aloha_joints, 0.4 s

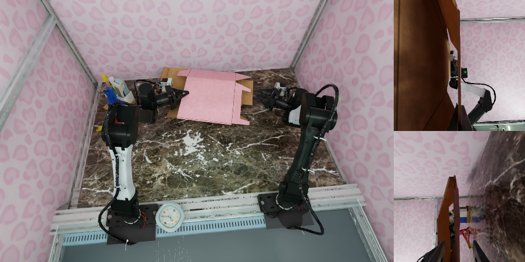R joints -19 132 62 69 -71 90, 493 -302 93, 61 79 -1, -2 1 -100, 33. L joints -11 130 74 57 65 -90, 483 52 148, 24 -97 1, -1 0 100, 2. Camera -164 39 869, 52 -2 -85, -8 -100 -3
[-0.186, 2.272, 1.292, 0.991, 1.134, -1.562, 0.03, -0.329, 2.309, 1.088, 1.200, -1.242, 1.566, 0.37]

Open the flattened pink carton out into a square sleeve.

[-0.186, 2.279, 1.292, 0.991, 1.134, -1.565, 0.00, -0.323, 2.322, 1.089, 1.224, -1.213, 1.556, 0.37]
